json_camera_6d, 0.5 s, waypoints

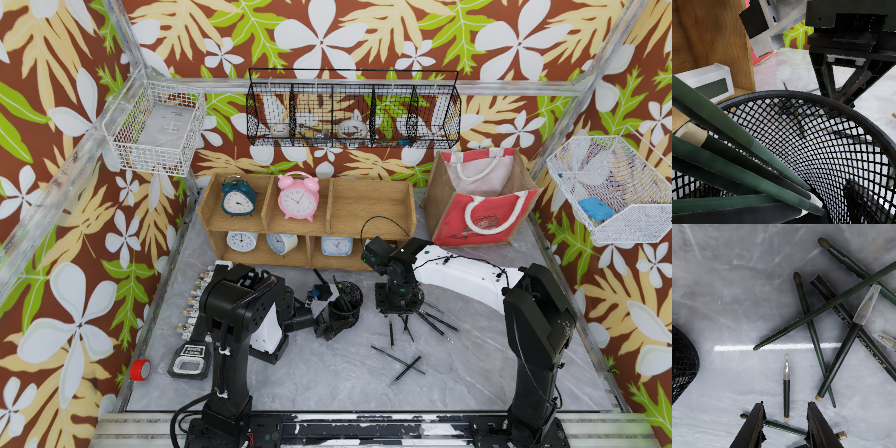R 143 223 876, -1 64 77, 100 2 0, 31. L 22 214 895, 92 -14 37, 35 71 -60, 83. Camera 872, 1 -64 -77
{"right": {"position": [0.143, 0.223, 0.876], "rotation": [0.018, -0.769, 0.639, 1.000, 0.021, -0.004], "gripper": 0.031}, "left": {"position": [0.022, 0.214, 0.895], "rotation": [0.184, -0.686, -0.704, 0.355, 0.714, -0.603], "gripper": 0.083}}

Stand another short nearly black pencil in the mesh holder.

{"right": {"position": [0.145, 0.231, 0.884], "rotation": [0.017, -0.767, 0.641, 1.000, 0.020, -0.002], "gripper": 0.025}, "left": {"position": [0.022, 0.214, 0.895], "rotation": [0.179, -0.690, -0.701, 0.354, 0.710, -0.608], "gripper": 0.078}}
